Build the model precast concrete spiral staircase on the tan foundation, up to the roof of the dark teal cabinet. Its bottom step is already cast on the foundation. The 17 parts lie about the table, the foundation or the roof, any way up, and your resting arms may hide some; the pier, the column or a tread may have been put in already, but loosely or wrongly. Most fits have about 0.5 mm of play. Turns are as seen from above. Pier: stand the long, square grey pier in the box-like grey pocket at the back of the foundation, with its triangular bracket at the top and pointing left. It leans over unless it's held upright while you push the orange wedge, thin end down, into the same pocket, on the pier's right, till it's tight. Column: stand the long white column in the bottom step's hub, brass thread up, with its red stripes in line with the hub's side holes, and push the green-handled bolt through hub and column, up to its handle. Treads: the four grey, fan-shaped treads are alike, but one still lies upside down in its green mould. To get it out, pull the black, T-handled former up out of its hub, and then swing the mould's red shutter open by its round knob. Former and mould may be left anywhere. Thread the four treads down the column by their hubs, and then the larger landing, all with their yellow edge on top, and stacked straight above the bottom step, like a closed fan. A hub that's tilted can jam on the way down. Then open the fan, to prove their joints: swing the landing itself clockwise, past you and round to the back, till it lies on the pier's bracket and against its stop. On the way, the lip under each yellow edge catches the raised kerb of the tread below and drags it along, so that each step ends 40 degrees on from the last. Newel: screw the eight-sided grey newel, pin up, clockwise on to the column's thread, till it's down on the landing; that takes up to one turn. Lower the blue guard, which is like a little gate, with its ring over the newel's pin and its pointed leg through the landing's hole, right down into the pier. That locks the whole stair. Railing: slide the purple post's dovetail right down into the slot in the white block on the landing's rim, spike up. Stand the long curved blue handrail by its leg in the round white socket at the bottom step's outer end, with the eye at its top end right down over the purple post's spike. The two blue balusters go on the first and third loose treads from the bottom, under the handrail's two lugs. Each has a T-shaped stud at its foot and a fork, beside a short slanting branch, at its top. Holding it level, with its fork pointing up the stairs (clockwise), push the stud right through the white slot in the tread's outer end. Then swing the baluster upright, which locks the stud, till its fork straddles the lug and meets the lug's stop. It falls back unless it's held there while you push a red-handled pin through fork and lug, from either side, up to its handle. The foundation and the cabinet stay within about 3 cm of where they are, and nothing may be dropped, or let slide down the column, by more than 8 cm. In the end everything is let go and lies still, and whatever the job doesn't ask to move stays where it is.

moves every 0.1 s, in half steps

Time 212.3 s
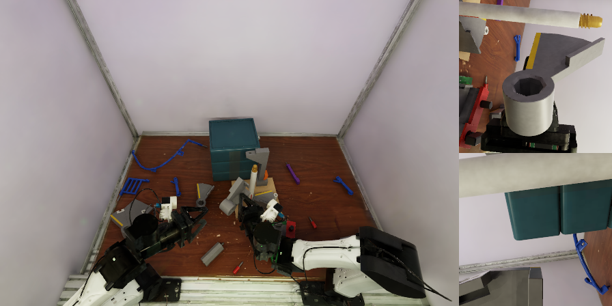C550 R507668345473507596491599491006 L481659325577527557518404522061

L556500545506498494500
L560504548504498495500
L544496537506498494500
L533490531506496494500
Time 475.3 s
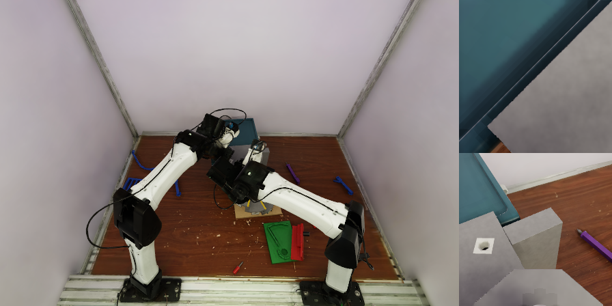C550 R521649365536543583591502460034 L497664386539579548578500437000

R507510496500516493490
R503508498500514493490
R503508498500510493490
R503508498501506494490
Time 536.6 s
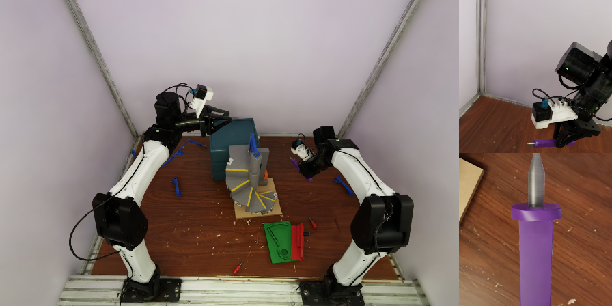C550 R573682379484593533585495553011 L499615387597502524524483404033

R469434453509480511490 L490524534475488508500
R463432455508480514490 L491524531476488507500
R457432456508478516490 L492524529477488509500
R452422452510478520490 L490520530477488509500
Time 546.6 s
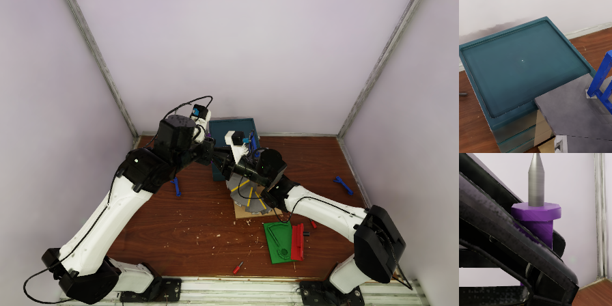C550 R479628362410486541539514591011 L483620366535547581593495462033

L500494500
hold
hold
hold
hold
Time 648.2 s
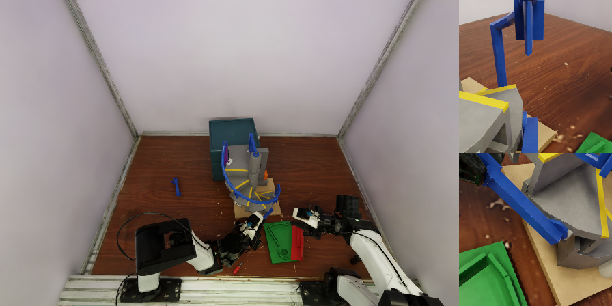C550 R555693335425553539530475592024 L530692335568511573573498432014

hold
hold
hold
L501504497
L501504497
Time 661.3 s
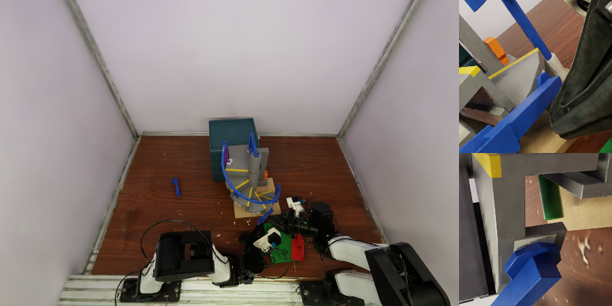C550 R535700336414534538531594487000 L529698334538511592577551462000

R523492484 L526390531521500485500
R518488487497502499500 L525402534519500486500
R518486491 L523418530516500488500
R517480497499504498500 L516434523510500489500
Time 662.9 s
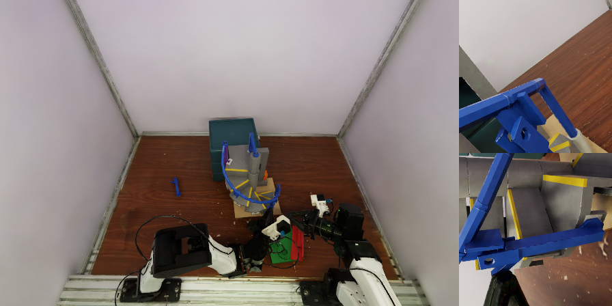C550 R548683332422533553532594488000 L536682340539499592580549466000

R516486483503506498500 L495498503
R516484483506508499500 L495498503
R514482484508506498500 L495498503
R512488485506506499500 L497498502
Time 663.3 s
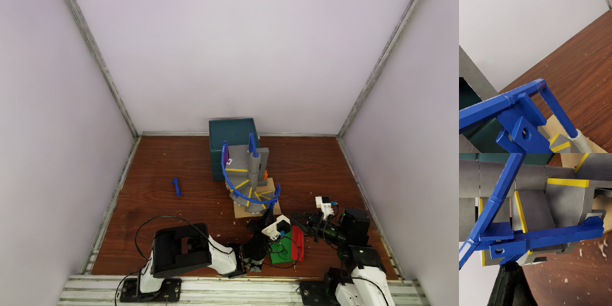C550 R551681330425532558532594491000 L536682340539499592580549467000

R513492487506506499500 L497498502
R515492486510508496500 L497498502
R512494488508506498500 L497498502
R506500491 L497500502
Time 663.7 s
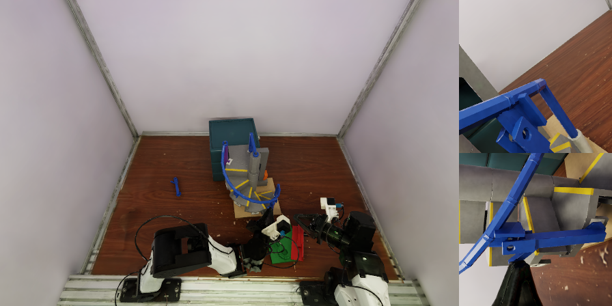C550 R553678329427529562534594495000 L536682340539499592580549467000

R501508494 L497500502
R502508496 L497500502
R502508496 L497500502
R502506496
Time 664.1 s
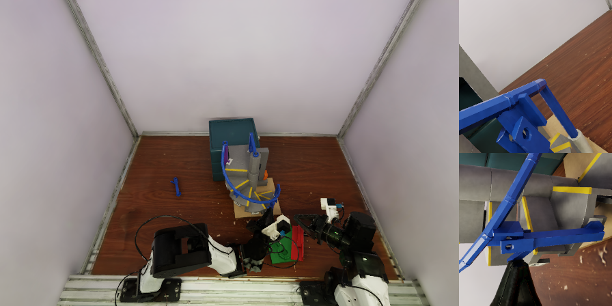C550 R553679329427530562533594494000 L536682340539499592580549467000

R501506497
R501504497
hold
hold
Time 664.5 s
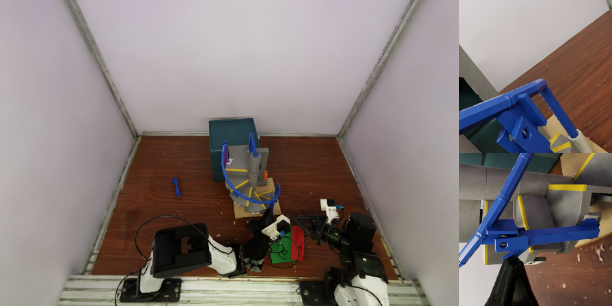C550 R553680329427530562533594494000 L536682340539499592580549467000

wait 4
L499498503499502498500
L500496504
L499492506499504498500
L500490507
L500492507
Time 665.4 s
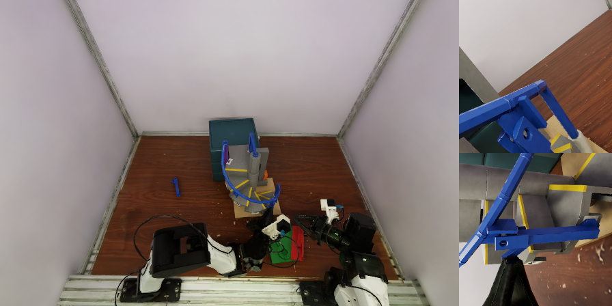C550 R553679329427530562533594494000 L536682340540499592580550466000

L499492506
L498494504
L498494504
L498494504
L498494504
L498494504
L498494504
L499492506
L500490504500504496500
L500490504
L500490504
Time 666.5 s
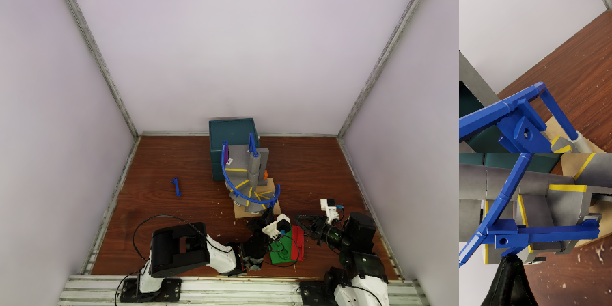C550 R553679329427530562533594494000 L536682341540499591579550465000

L499492503
L499492503
L499492503
L499492503
L499492503
L499492503
L499492503
L498492504
L498490504
L498492504
L498492504
L498492504
L498492504
L498492504
L498492504
L499492503
R503506493501494490538 L499492503
R509512488502490480538 L498492504
R519512486502486468524 L498492504
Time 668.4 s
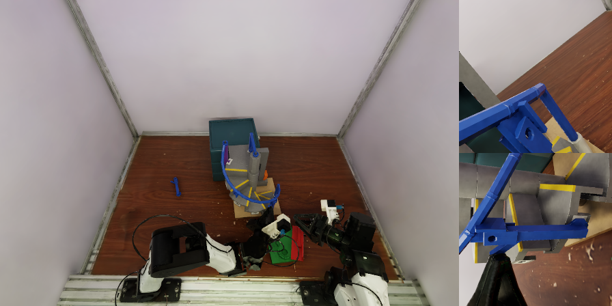C550 R554681328428534561538592494038 L536681341541499591579550465000

R526504484504480460500 L498492504
R531500486507478454500 L498492504
R533506485507474451500 L498492504
R536514482507474446500 L499492503
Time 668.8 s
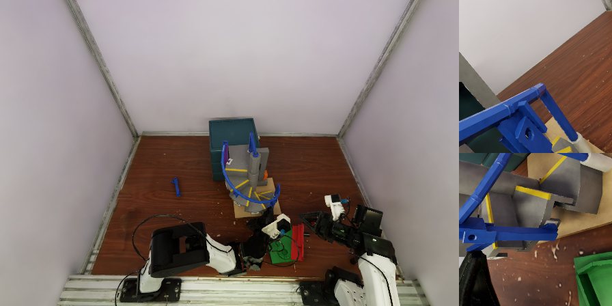C550 R561681329433547557557582500038 L536681341541499591579550465000

R540518485506476445500 L498492504
R543522485505478443500 L498492504
R547524488502478442500 L498492504
R550528490502478442500 L498492504
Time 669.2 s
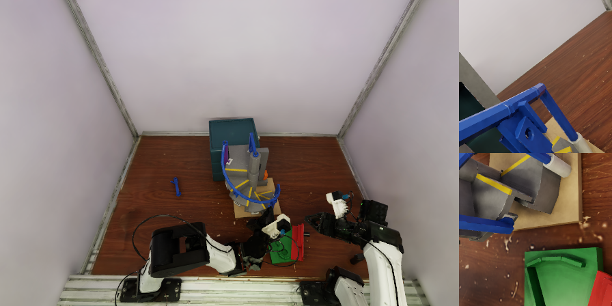C550 R568684329442561554576564509038 L536681341541499591579550465000

R553530491502480442500 L499492503
R553534491502480442500 L499492503
R554534493502482442500 L498492504
R555534494502482442500 L498492504
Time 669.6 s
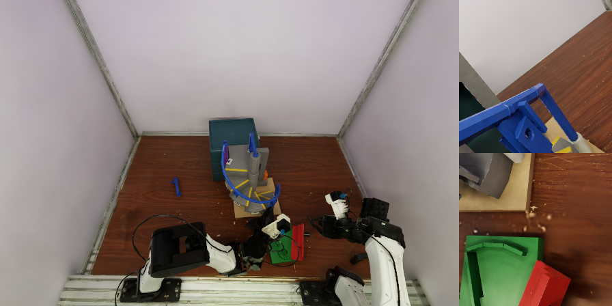C550 R575689328455574550589542518038 L536681341541499591579550465000

R557536498502482442500 L498492504
R554538500501482445500 L499492503
R548540498500484451500 L498492504
R540540497498488459500 L498492504
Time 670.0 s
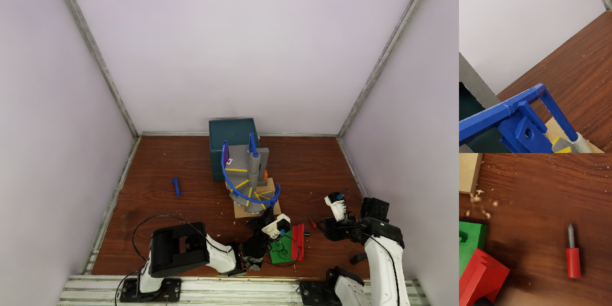C550 R583694329471582550595519525038 L536681341541499591579550465000

R532534495499490468500 L498492504
R523526495498490473500 L499492503
R518522496498492478500 L498492504
R516522495497494480500 L498494504
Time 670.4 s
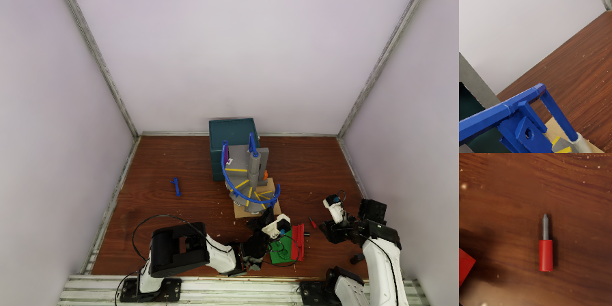C550 R587697329479584549595507530038 L536681341541499591579550465000

R513518494498496485500 L498492504
R509518492497496488500 L498492504
R506518491496496490500 L498492504
R504518491496496493500 L498492504
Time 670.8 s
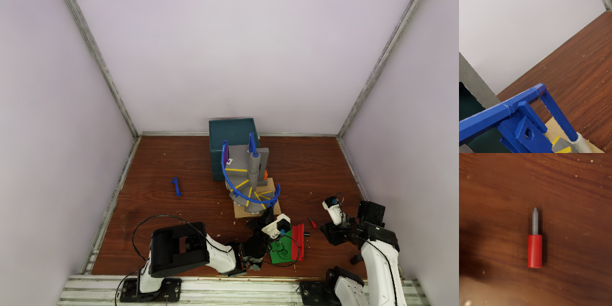C550 R588700328482585550595501532038 L536681341541499591579550465000

R502514492495498496500 L498492504
R501508494 L498492504
R501506494 L498492504
R500508493 L498492504
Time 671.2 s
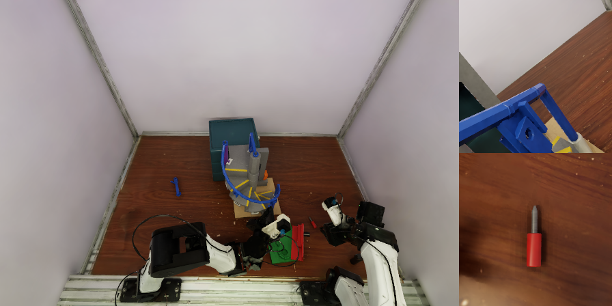C550 R589700328483585549595500532038 L536681341541499591579550465000

R500508493 L498492504
R499506494 L498492504
R499504494 L498492504
R497504495 L499492503
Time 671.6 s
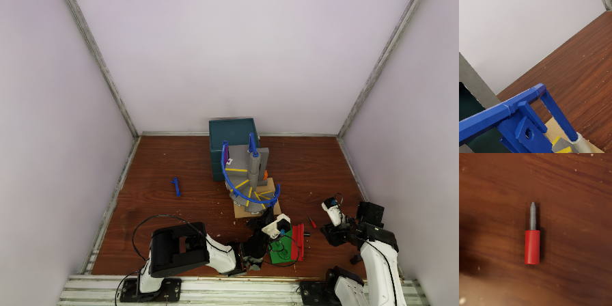C550 R589701328484586549595500532038 L536681341541499591579550465000

R497504495 L498492504
R497502495 L498492504
R498502497 L498492504
L499492503
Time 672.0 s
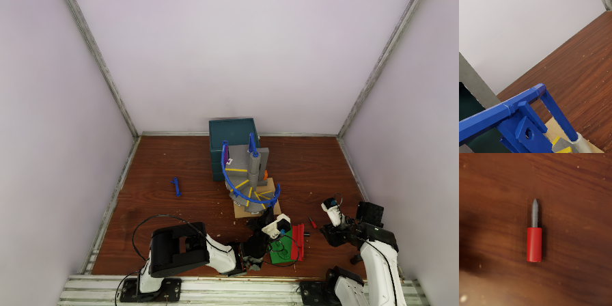C550 R589701327483586548595500532038 L536681341541499591579550465000

L498492504
L499492503
R501516525506504499500 L498492504
R503532550511506495500 L498492504
R505528551511506495500 L499494503
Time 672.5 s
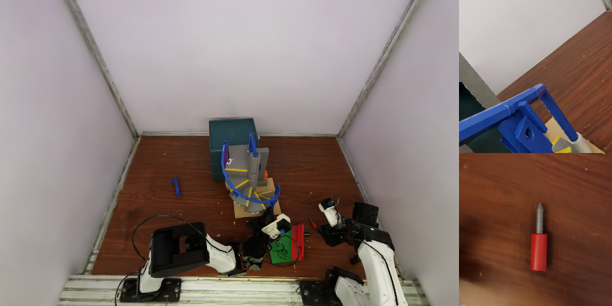C550 R587705329483586547594500534038 L536681341541499591579550465000

R506528552512508497500 L499494503
R506522552514508496500 L498494504
R502526548514504496500 L498492504
R502524541511504498500 L499492503
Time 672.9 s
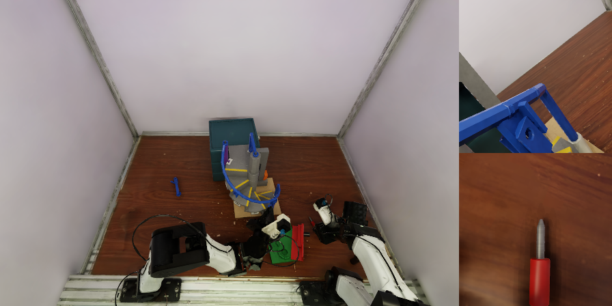C550 R586712333483587547594501533038 L536681341541499591579550465000

R504518537511504498500 L499492503
R504512533511504498500 L498492504
R503506528509504499500 L498492504
R502506522506504499500 L499492503
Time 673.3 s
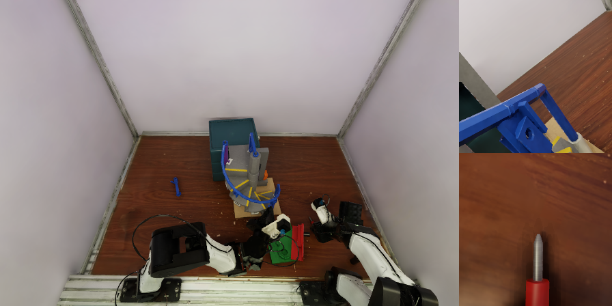C550 R586716335483586547595500533038 L536681341541499591579550465000

R502506518504502500500 L499492503
R498510513 L499494503
R499512510502502499500 L499492503
R499508510 L498492504
